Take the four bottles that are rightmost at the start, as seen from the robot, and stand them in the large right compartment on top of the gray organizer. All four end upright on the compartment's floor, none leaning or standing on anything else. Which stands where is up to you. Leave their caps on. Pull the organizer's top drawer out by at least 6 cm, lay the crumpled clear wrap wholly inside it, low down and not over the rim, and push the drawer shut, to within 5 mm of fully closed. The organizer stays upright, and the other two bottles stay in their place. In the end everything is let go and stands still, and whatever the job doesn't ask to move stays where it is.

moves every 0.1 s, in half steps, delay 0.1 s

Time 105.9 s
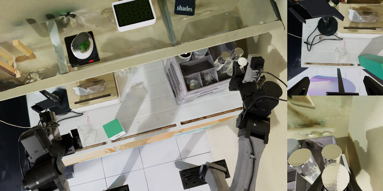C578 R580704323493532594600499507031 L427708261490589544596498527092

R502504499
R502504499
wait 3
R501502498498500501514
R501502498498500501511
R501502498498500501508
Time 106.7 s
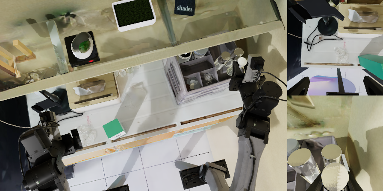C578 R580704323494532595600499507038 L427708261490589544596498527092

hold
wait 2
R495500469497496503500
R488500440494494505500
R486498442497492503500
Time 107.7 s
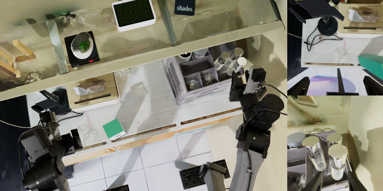C578 R579704312494532594600501506042 L427708261490589544596498527092

R425528451500486500500
R417538450500486500500
R424540448501490502500
R431536450501494502500
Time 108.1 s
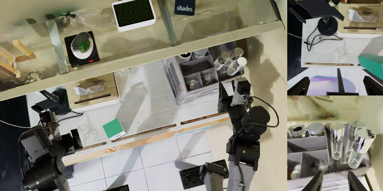C578 R567708304486532594599501515042 L427708261490589544596498527092

R436532454504496501500
R435532460504498501500
R438534463506498502500
R441532466506500502500
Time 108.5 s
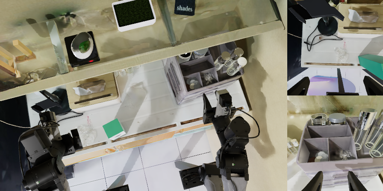C578 R554714296479532592597501522042 L427708261490589544596498527092

R444528471508502502500
R443524475510504503500
R446524480512506503500
R448526491513506506500
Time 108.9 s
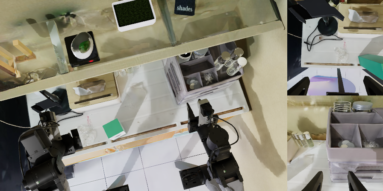C578 R540722290472532590595500530042 L427708261490589544596498527092

R449524502514506508500
R448518507514504508500
R442514520516500509500
R438514532516496509500
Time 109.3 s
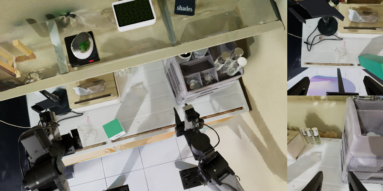C578 R529729289468530590594499533042 L427708261490589544596498527092

R439512538516492511500
R436504546517488513500
R432498553519482514500
R435490550521480514500
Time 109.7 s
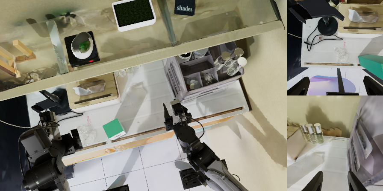C578 R520738296466531589593498536042 L427708261490589544596498527092

R434482554523476513500
R432472559525476514500
R435466558525476514500
R429458563527474514500
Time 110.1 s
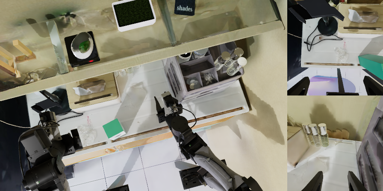C578 R512745304459530586590500543042 L427708261490589544596498527092

R425446570532472518500
R428446566531474515500
R431464563528474512500
R432472559524474509500
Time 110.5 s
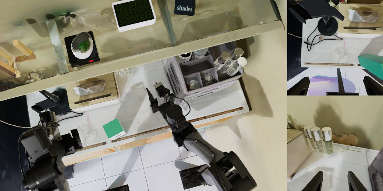C578 R503748315451524583586502550042 L427708261490589544596498527092

R440480555522478509500
R443488552519480508500
R448486547517484505500
R453486545515486505500
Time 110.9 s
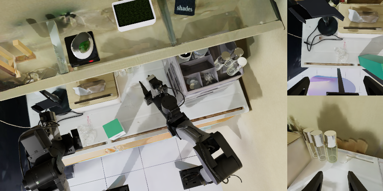C578 R496752324444521580582502557042 L427708261490589544596498527092

R463482535515488505500
R468482530513490504500
R469482526512492501500
R472480525512492501500
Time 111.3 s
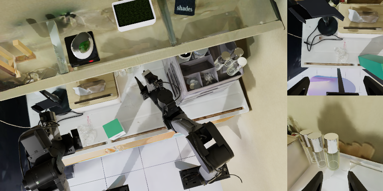C578 R491754329441519579581503559042 L427708261490589544596498527092

R473482521512494501500
R474486517510494501500
R476488518510494501500
R474486517510494501500
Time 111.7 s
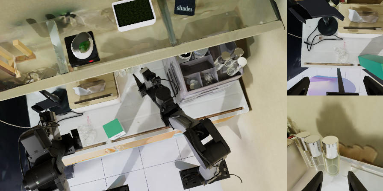C578 R489754332441518579580502560042 L427708261490589544596498527092

R474484517510494501500
R478482512510494501500
R481482507510494501500
R482484503508494500500
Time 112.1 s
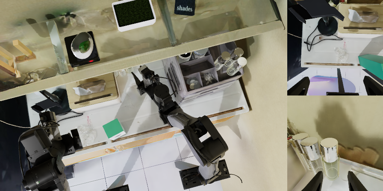C578 R488754334441518579580502560042 L427708261490589544596498527092

R482484503508494500500
R484484504508494500500
R484484504508494500500
R487486502508494500500
R490490499506496500500
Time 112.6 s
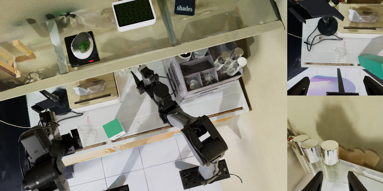C578 R487753335440516579580502560042 L427708261490589544596498527092

R494494498
R496496499
hold
hold
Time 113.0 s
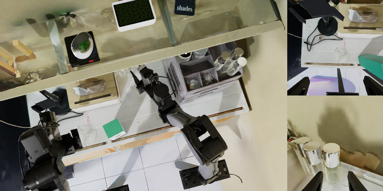C578 R487752335439515578579500561042 L427708261490589544596498527092

hold
hold
hold
hold
hold
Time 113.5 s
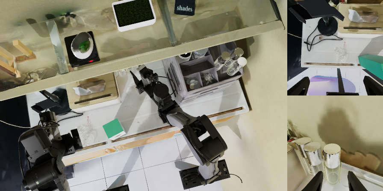C578 R486752335439514578579500561042 L427708261490589544596498527092

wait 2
R494506513497504497500
R487510523495508496500
R483512528495508496500
R488522528491506495500
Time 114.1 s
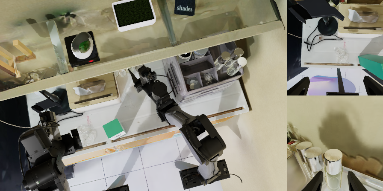C578 R484750337439512578579500562042 L427708261490589544596498527092

R495528525490506493500
R498526522490506493500
R501524517491506495500
R500522513493506496500
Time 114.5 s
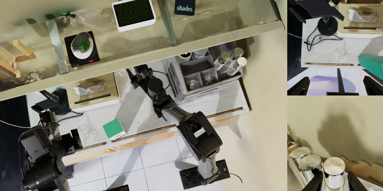C578 R481750341439513578579500562042 L427708261490589544596498527092

R499520510495504496500
R495514509495502496500
R493510508496500499500
R494510507
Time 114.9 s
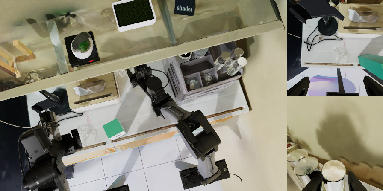C578 R480750342439512578579499562042 L427708261490589544596498527092

R499514504495500496500
R502518501495500496500
R502516501495500496500
R502516501495500496500
R502516501495500496500
R502516499495500496500
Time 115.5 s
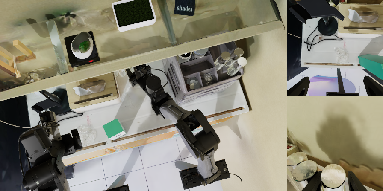C578 R479750343439512578579499562042 L427708261490589544596498527092

R502514499
R502510501
R502506501
hold
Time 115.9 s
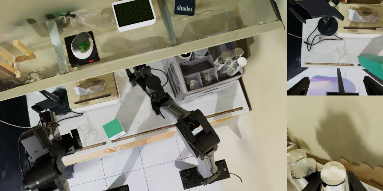C578 R479752343439514578579500562042 L427708261490589544596498527092

hold
hold
hold
R500498500500500500477
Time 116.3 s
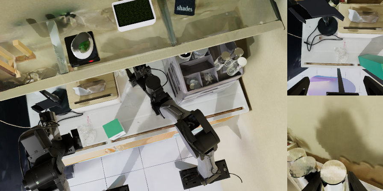C578 R479752343439515578579500562042 L427708261490589544596498527092

R500498500500500500477
R500498500500500500488
R500498500500500500489
R500498500500500500489
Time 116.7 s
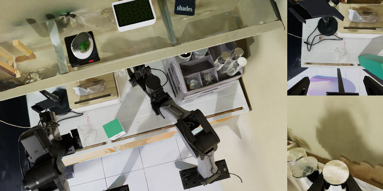C578 R479752343439515578579500562032 L427708261490589544596498527092

R520492481498498499490
R539484461494496498490
R555472441494500498490
R568458433496504499490
R558450444500506500490
R554438445503508503490
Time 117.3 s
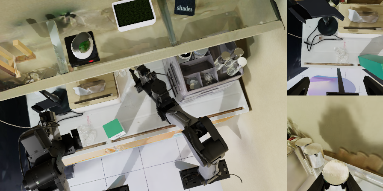C578 R486751335439520576578500563032 L427708261490589544596498527092

R555432441507510504490
R561434435507512504490
R564436433507514506490
R563438435505514506490
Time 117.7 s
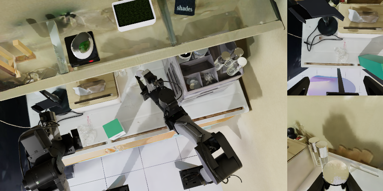C578 R492744325440520577579500562032 L427708261490589544596498527092

R563444435505514506490
R563448435503514505490
R564452433503516505490
R563458435501516504490
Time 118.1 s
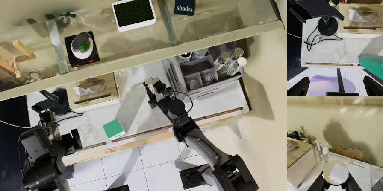C578 R501735316443517580581499558032 L427708261490589544596498527092

R564462433499516504490
R562466433497514503490
R559472434497514503490
R571466429497520503490
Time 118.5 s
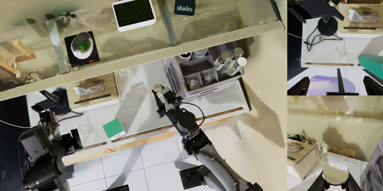C578 R509726306446514583584498555032 L427708261490589544596498527092

R582460426497524503490
R601452428497532503490
R613452435496540505490
R621452452494548505490
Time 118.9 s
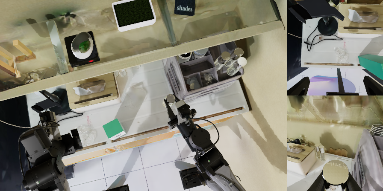C578 R521716294454511588588497547032 L427708261490589544596498527092

R627440465498554506490
R634432477500552506490
R640430485503550505490
R639428502503542505490
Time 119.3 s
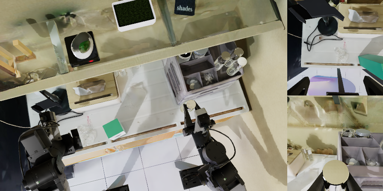C578 R539706288474510596596497526032 L427708261490589544596498527092

R623426507503526505490
R603428520503508505490
R580428532502490501490
R536444527504478501490
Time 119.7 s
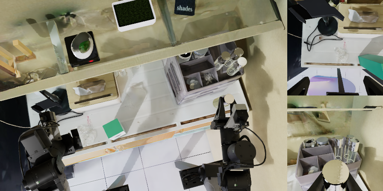C578 R566694290502510599600500498032 L427708261490589544596498527092

R502454515506472500490
R479460502509472497490
R485456495512480495490
R495454494514488494490
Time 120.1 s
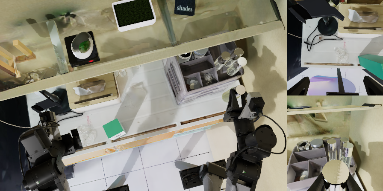C578 R572692296494515599600503505032 L427708261490589544596498527092

R500458494514492496490
R502464499512494495490
R506462500512496495490
R503460497512498495490
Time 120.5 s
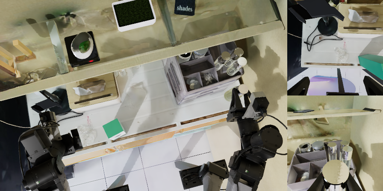C578 R573690296491514599600503508032 L427708261490589544596498527092

R500462494512498493490
R497464491512498493490
R497468491512498493490
R497468491512500495490
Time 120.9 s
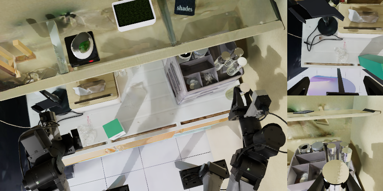C578 R574690297490514599600503509032 L427708261490589544596498527092

R497468491512500495490
R500472494510500495490
R499476496509500497490
R499482496507500496490
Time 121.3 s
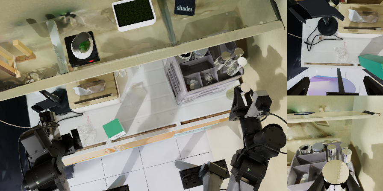C578 R574688297490512599600502510032 L427708261490589544596498527092

R497488497507500498490
R499492498
hold
R499504502
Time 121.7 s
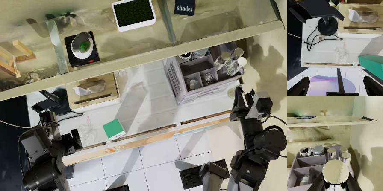C578 R573685296490508599600500510032 L427708261490589544596498527092

R501508502
R501510502
R501508502
R501508502
R501508502
R501508502
R501508502
R501508502
R501508502
R499508502
R500508500
R502508501
R502506501
R500504500
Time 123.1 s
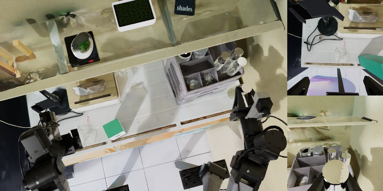C578 R574685296490508599600500510032 L427708261490589544596498527092

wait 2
R500500527500504500490
R499498554501508498490
R497498572501508498490
R507500583499512498490
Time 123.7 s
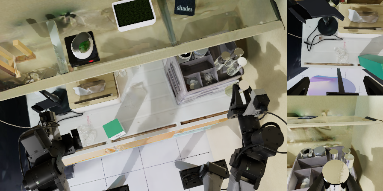C578 R571687300488510599599500512032 L427708261490589544596498527092

R512490579501516496490
R507476575506514495490
R505474562510512495490
R507492552509512497490
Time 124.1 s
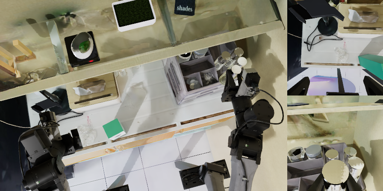C578 R570695314491518598600502509032 L427708261490589544596498527092

R509502540507512498490
R506516521509508498490
R505524506511506497490
R503514497513506498490
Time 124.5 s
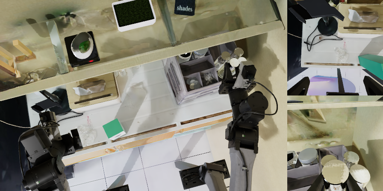C578 R570699319494518598600502506032 L427708261490589544596498527092

R500496494514504496490
R498476491516504496490
R498484493513502498490
R498488493509502497490
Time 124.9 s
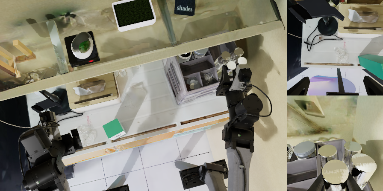C578 R570704319495517598600501505031 L427708261490589544596498527092

R498494493507502498490
R498498493505502497490
R497500497503500497490
R496504501499496498490
